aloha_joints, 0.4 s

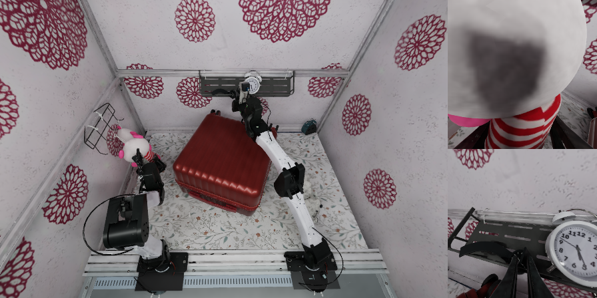R joints 25 150 155 2 8 0, 658 -16 368, 95 29 14, 29 -96 -1, 15. L joints 9 90 31 46 -18 -22, 411 416 152, 88 44 -21, 48 -82 31, 69. Camera -125 59 894, 63 -1 -77, -1 -100 0
[0.157, 1.578, 0.541, 0.805, -0.308, -0.389, 0.75, 0.441, 2.623, 2.712, 0.036, 0.147, 0.004, 0.16]

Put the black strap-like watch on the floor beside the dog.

[0.157, 1.578, 0.540, 0.805, -0.308, -0.389, 0.31, 0.441, 2.630, 2.721, 0.045, 0.147, 0.003, 0.00]
